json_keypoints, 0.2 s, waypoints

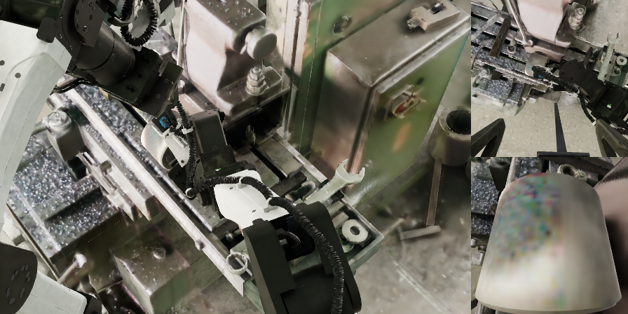R 374 286 25, 39 63 -67, 92 -30 25, 26. L 278 273 319, 46 0 -89, 0 -100 0, 94. Camera -111 -102 891, 50 30 -81, 51 -86 0
{"right": {"points": [327.0, 210.6, 105.8, 352.7, 293.1, 19.4, 395.1, 279.0, 30.9]}, "left": {"points": [223.0, 273.3, 425.1, 278.0, 216.4, 318.4, 278.6, 330.4, 318.9]}}

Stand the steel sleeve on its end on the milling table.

{"right": {"points": [322.7, 194.2, 126.2, 360.6, 271.3, 41.8, 379.2, 264.9, 46.7]}}
